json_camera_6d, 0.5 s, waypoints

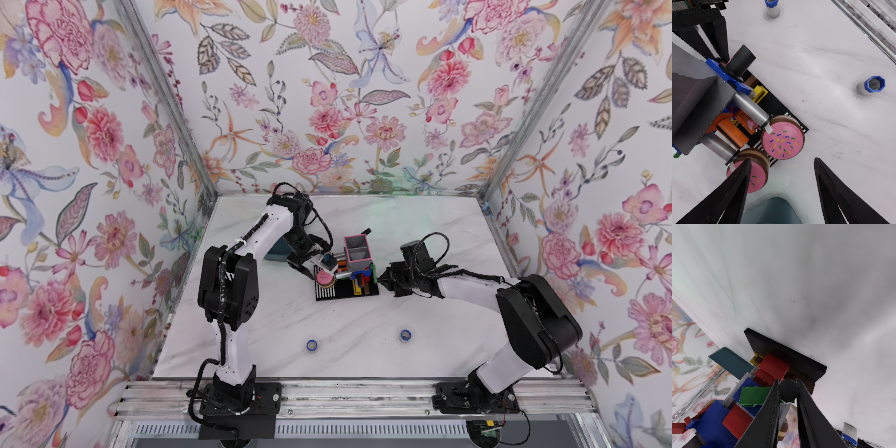R 155 179 925, -48 20 85, 10 98 -17, 16. L -53 129 851, 41 71 58, -63 68 -38, 66. Camera 882, 1 -63 -77
{"right": {"position": [0.155, 0.179, 0.925], "rotation": [0.870, -0.006, 0.493, 0.102, 0.980, -0.169], "gripper": 0.016}, "left": {"position": [-0.053, 0.129, 0.851], "rotation": [0.662, 0.207, -0.721, -0.629, 0.677, -0.383], "gripper": 0.066}}

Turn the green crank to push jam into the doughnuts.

{"right": {"position": [0.155, 0.159, 0.895], "rotation": [0.873, -0.004, 0.488, 0.092, 0.983, -0.157], "gripper": 0.011}, "left": {"position": [-0.052, 0.129, 0.851], "rotation": [0.662, 0.207, -0.721, -0.629, 0.677, -0.383], "gripper": 0.067}}
